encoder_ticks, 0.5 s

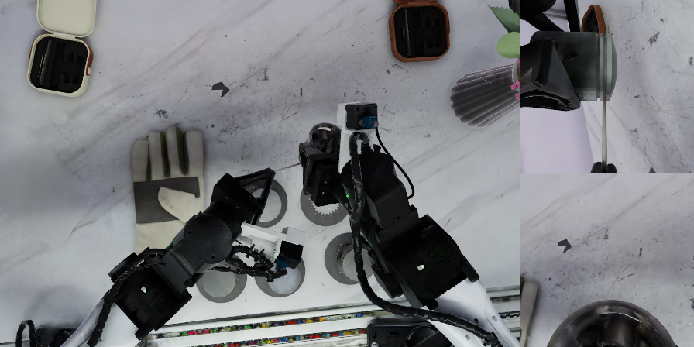R joints 32 81 61 -25 4 27, 346 -98 178, 62 31 -72, 16 -95 -28, 59. L joints -47 82 49 5 -3 77, 301 -11 183, 63 -62 -47, -47 17 -86, 2. Camera 274 12 865, 5 -2 -100, -1 -100 2
2415,2969,2747,1761,2096,2356,59,1515,2985,2605,2108,2011,2926,2

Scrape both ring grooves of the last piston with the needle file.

2415,2977,2752,1747,2104,2357,18,1516,2975,2588,2116,2003,2935,0
